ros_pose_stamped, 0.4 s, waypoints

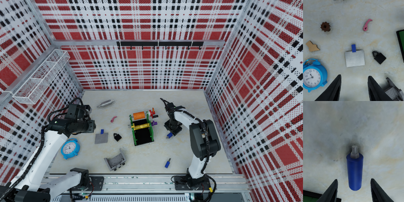R 297 -213 43, 0 0 -100, -76 -65 0, 53. L 256 281 199, 48 1 -88, 1 -100 0, 43. Camera -124 -71 879, 65 0 -76, 0 -100 0
right_pose: {position: {x: 0.2970, y: -0.2132, z: 0.0434}, orientation: {x: 0.907, y: -0.421, z: -0.002, w: 0.000}}
right_gripper: {position: 0.0533}
left_pose: {position: {x: 0.2562, y: 0.2809, z: 0.1991}, orientation: {x: -0.968, y: -0.002, z: -0.250, w: 0.003}}
left_gripper: {position: 0.0426}

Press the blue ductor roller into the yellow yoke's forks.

right_pose: {position: {x: 0.2978, y: -0.2158, z: 0.0205}, orientation: {x: 0.906, y: -0.423, z: 0.000, w: -0.003}}
right_gripper: {position: 0.0544}
left_pose: {position: {x: 0.2558, y: 0.2814, z: 0.2031}, orientation: {x: -0.966, y: 0.001, z: -0.259, w: -0.001}}
left_gripper: {position: 0.0421}
